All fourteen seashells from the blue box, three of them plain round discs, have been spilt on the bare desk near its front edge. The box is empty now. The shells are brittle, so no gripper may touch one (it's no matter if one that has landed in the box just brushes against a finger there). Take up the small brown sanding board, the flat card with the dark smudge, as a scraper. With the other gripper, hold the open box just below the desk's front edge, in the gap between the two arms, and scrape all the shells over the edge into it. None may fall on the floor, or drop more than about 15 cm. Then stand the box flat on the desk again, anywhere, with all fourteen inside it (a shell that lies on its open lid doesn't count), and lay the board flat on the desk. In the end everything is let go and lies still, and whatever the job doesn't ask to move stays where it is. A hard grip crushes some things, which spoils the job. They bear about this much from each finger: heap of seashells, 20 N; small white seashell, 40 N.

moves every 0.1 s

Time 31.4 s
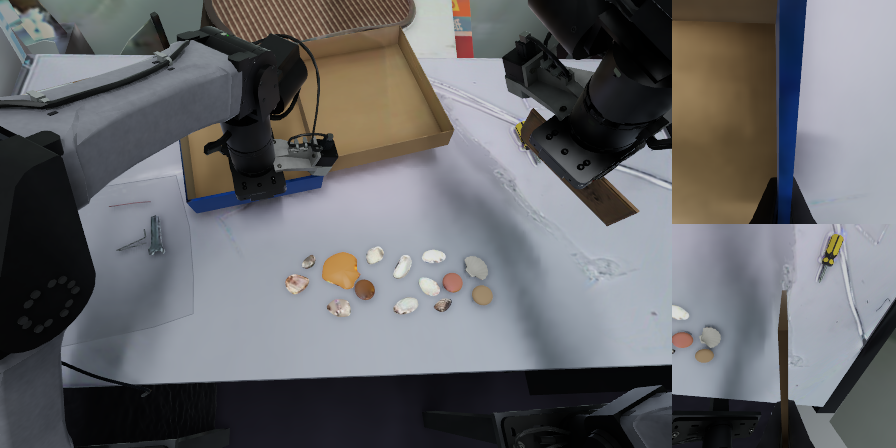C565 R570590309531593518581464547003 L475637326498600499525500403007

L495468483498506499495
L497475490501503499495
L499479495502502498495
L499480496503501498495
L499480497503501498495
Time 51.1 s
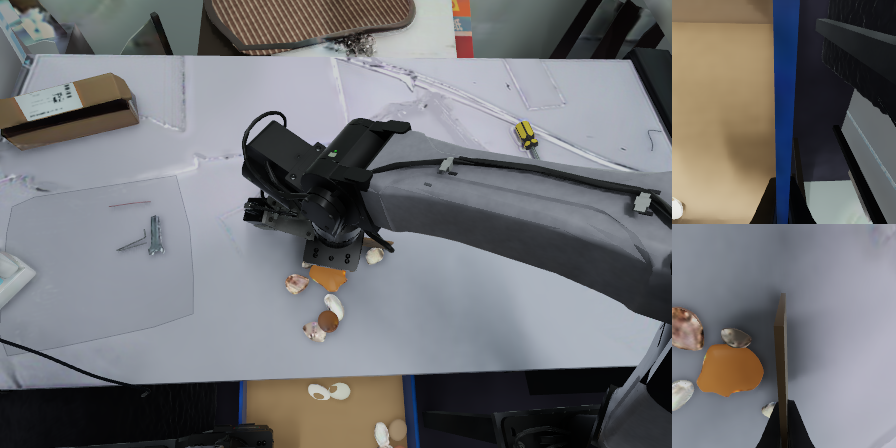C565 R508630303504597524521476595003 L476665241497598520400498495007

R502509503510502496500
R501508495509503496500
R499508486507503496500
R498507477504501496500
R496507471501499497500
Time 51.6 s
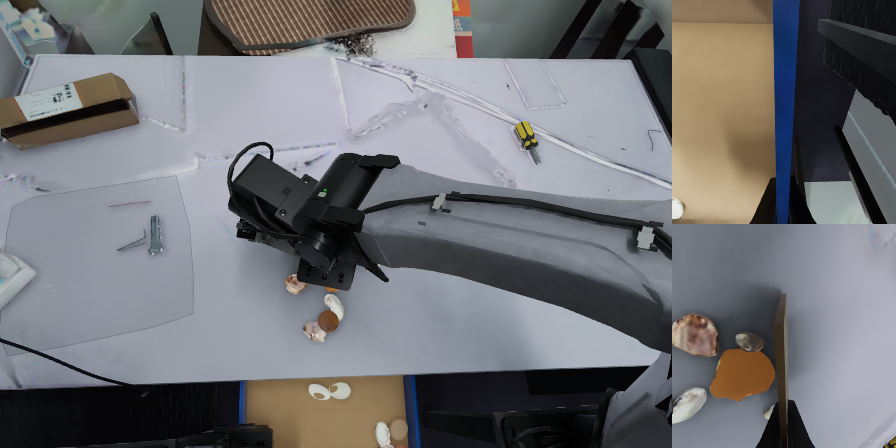C565 R506630298505595532521468592003 L477665241498598520400499495007

R496506466499495497500
R497506464498492497500
R497506463496488497500
R497505462496486497500
R498505462495487497500
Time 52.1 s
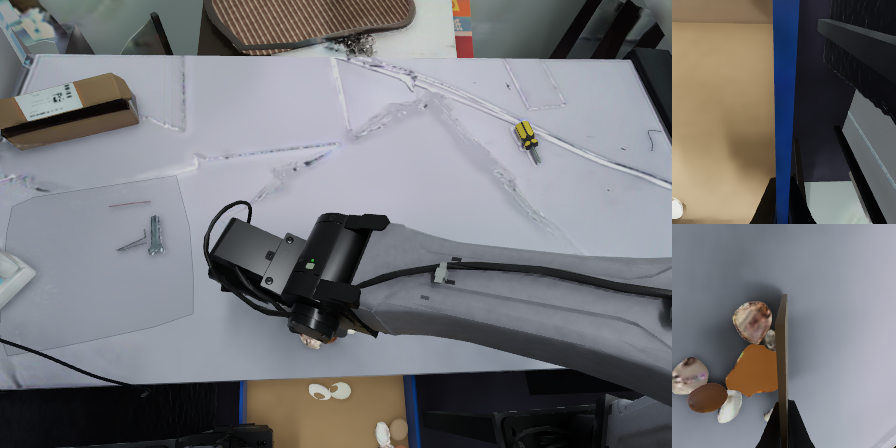C565 R503630284501595530511470595003 L477665241498598520400499495007

R499505462495488497500
R501505462495491497500
R504504462494494497500
R506504463494497496500
R509504463494498496500
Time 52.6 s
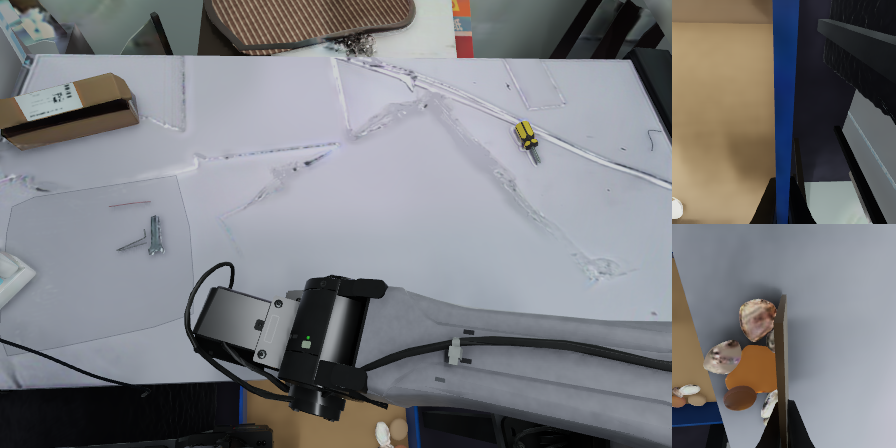C565 R501630270497597525501475597003 L477665241498598520400499495007

R511503466495500495500
R513503470495500495500
R513503478496501494500
R514502483497501494500
R514502485498501494500
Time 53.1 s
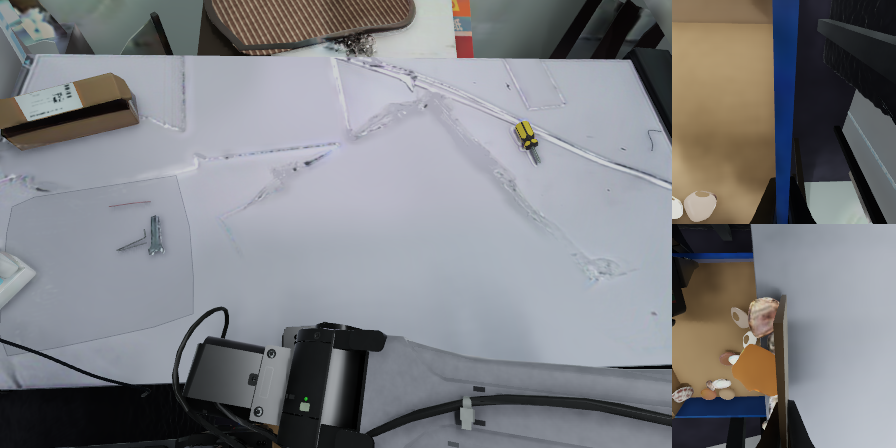C565 R501630259495598519500481598003 L477665241498598520400499495007

R514502487498501494500
R514502488499501494500
R513502491499501494500
R513502495500501494500
R513502495501500494500
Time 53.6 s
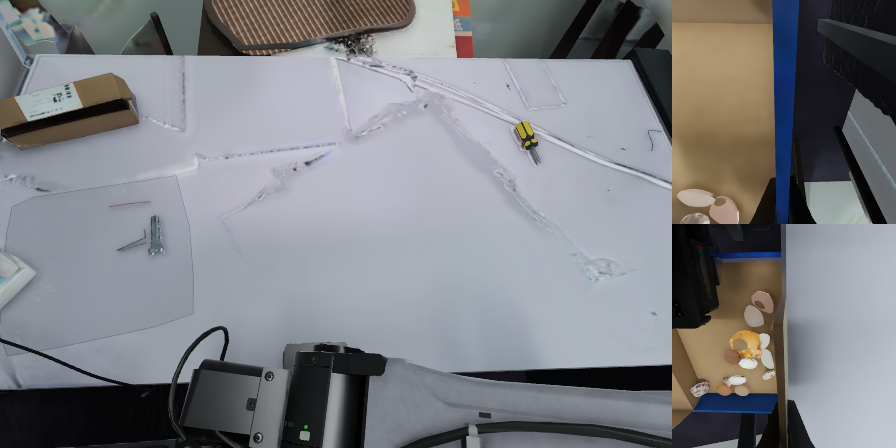C565 R502631253497599513500487599003 L476665241498598520400499495007

R513502495501500494500
R508497503505501496500
R502494511507501499500
R500494515508502499500
R500494516508501499500
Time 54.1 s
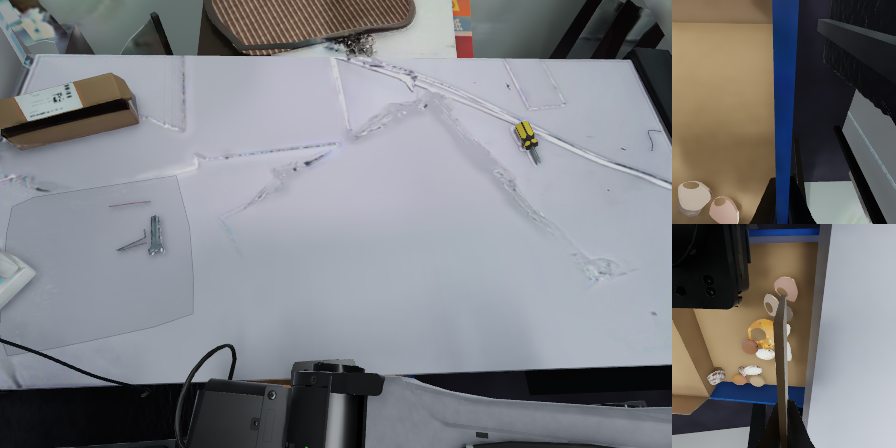C565 R505632249500600509499491600003 L476665241498598520400499495007

R500494516508501499500
R500494516509501499500
R499494516508501500500
R497494514508500500500
R496494513507500501500
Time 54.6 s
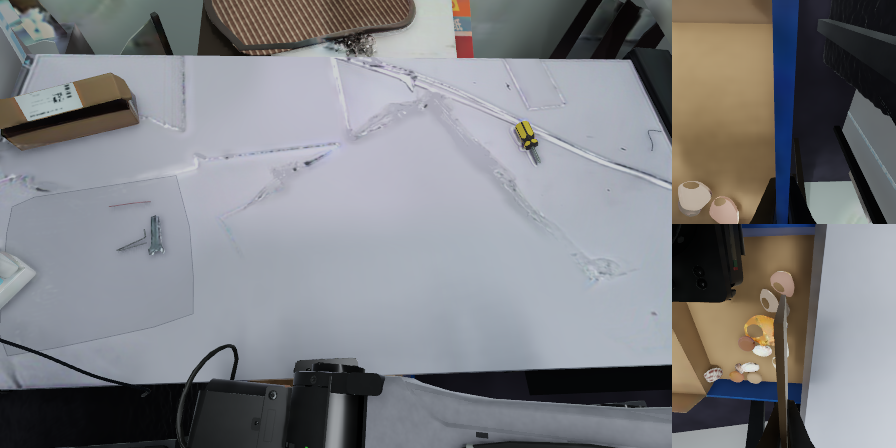C565 R506631250502599511499489599003 L476665241498598520400499495007

R496495510506500501500
R496496507504500501500
R497498504
R498499501
hold
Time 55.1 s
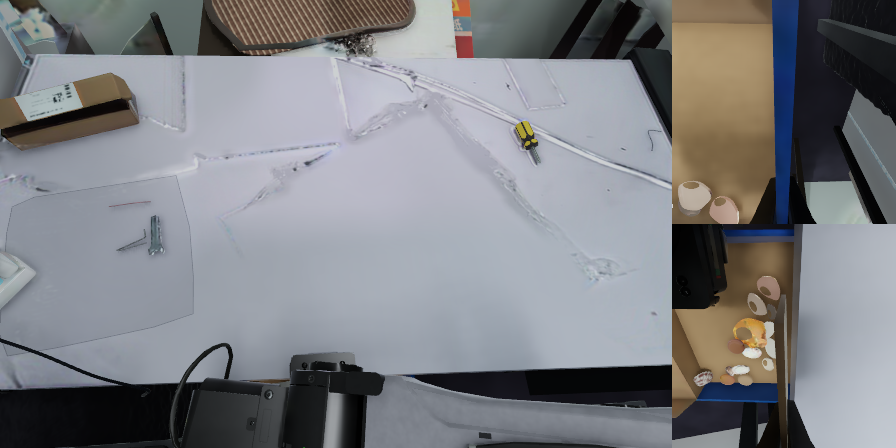C565 R504630252501599516499484599003 L476665241498598520400499495007

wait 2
R500494501499501501500
R500487502498502502500
R505476509495506504500
R511466516493510507500
R511469513493509507500
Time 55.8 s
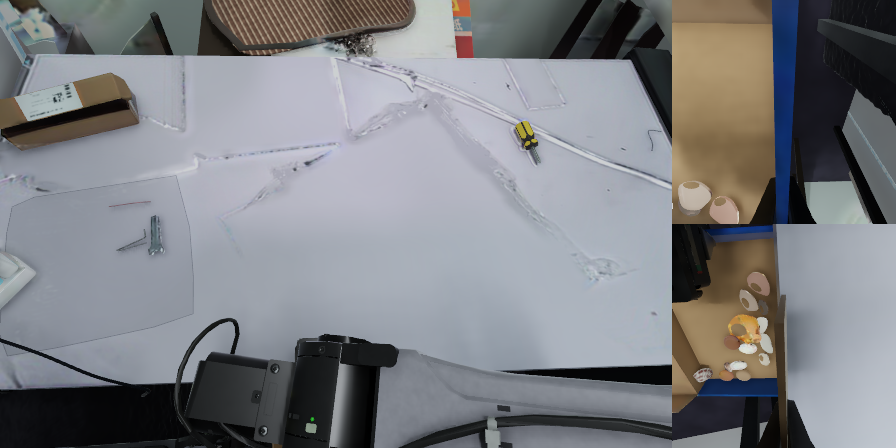C565 R506626256501599514506486599003 L476665241498598520400499495007

R518473514492509509500 L500500497
R524481515491509509500 L500500494
R532487519489510509500 L500500491
R536491522489510509500 L500500485
R534494520489508510500 L500499481
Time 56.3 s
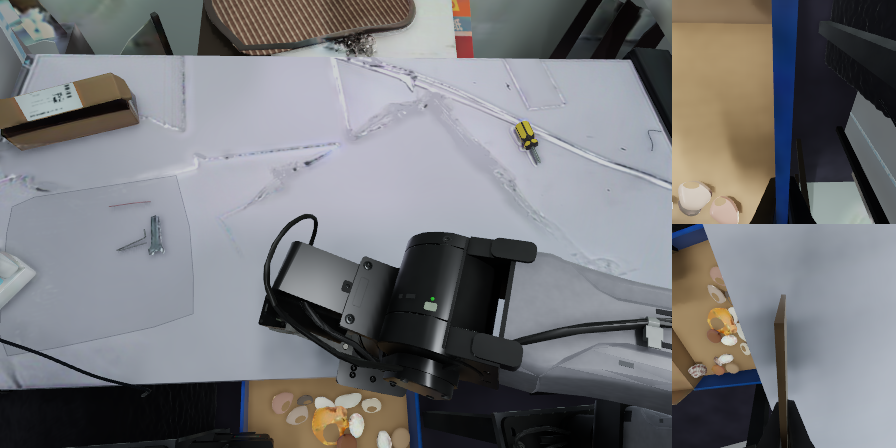C565 R517619267494600507524494597003 L477665238499598520400500497007

R531495518489507512500 L500499478
R520496510492504510500 L499499484500497501495
R519496511492504511500 L500493486500496501495
R520496513492504512500 L501488486499496501495
R527496518490506513500 L502482482498497501495
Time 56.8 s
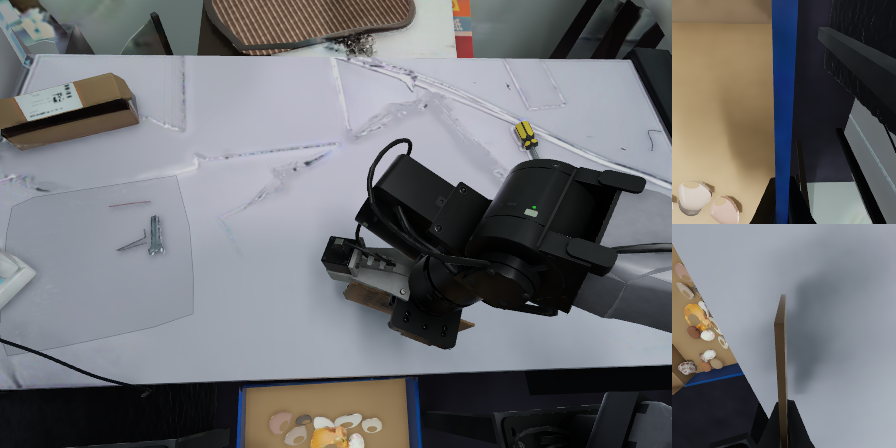C565 R529618276487599500538505592003 L477663232500598520400500497007

R519495514493504512500 L503484486498498501495
R517494511493503512500 L500477489496497502495
R519495511492503513500 L497470492495497503495
R525494515491505514500 L496462492494498503495
R520495509493503511500 L497469493495499503495
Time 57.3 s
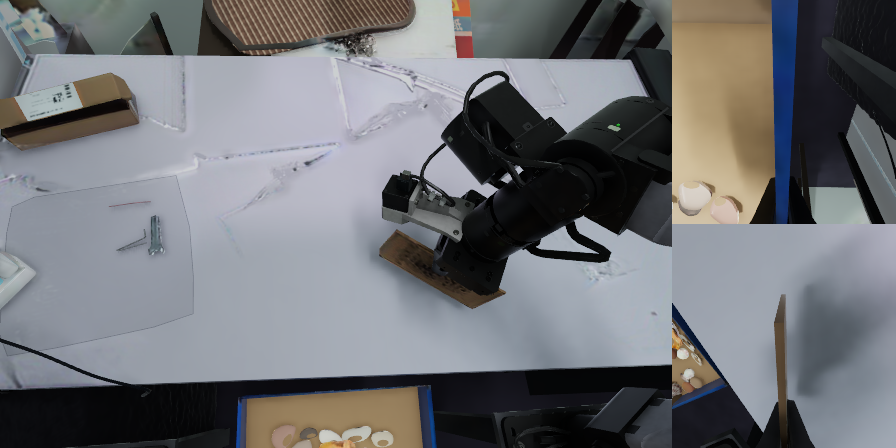C565 R539616287477597496549515586003 L479654228503599517400503497007

R518495507493502512500 L495469494495499505495
R518494509492502513500 L491467496495499506495
R524492516491506514500 L492459496494500505495
R516493514493504512500 L496465496494500504495
R513492514494503512500 L494468499494500504495
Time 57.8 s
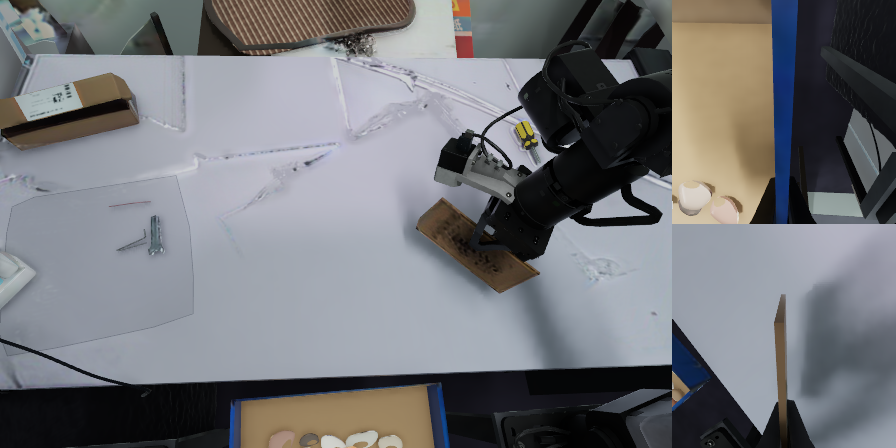C565 R552615296468595492559526577003 L480640227504599511400504494007

R514491515493503513500 L490471503494499506495
R520491521492506515500 L489467506494498505495
R515492516494505513500 L493472503494499503495
R513493514493505514500 L491476511494495502495
R513493515492507515500 L486481521493491503495
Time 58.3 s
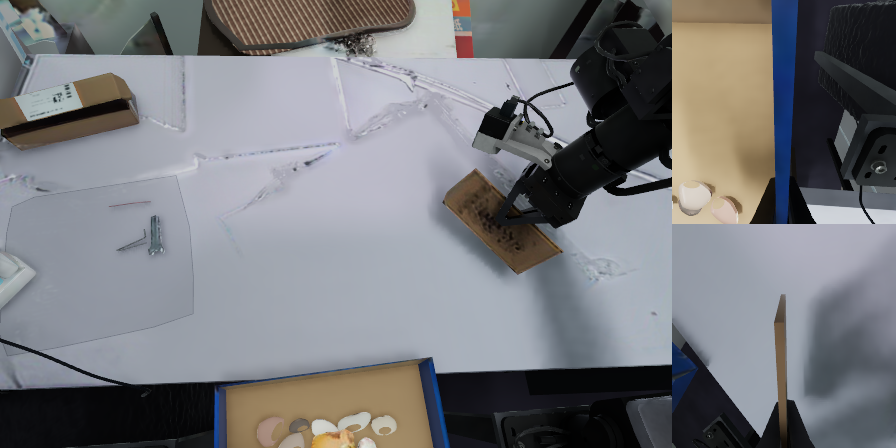C565 R562614305459591489564537567003 L477632232501600507401502486007

R512493517492507515500 L486482524494490503495
R508498515492510515500 L487483527494491501495
R498499509492509516500 L489486528494492500495
R493500506492510516500 L489488529494492500495
R491502508492512517500 L491490532495493500495
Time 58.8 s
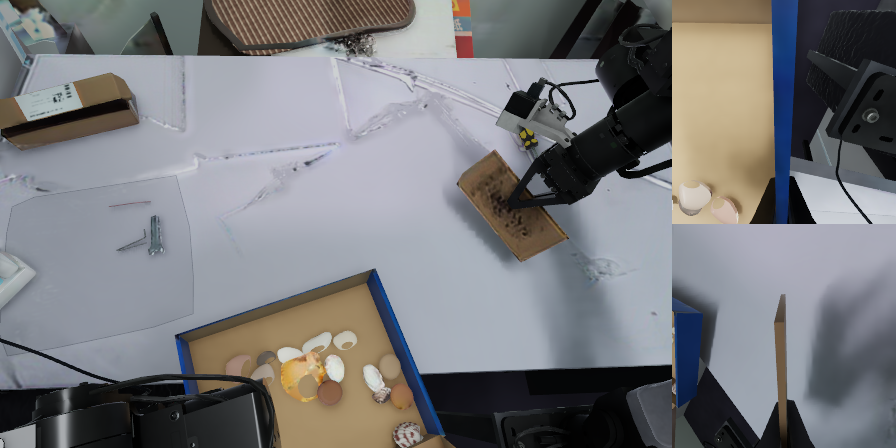C565 R567616311449585486567550555003 L470629247498600504407500464007

R490503509491514517500 L493492533495495499495
R489504510492515516500 L494493534495496499495
R489504512492516516500 L496496535496496499495
R490505515493517516500 L499498537496497499495
R490506515493517516500 L502499538496497498495
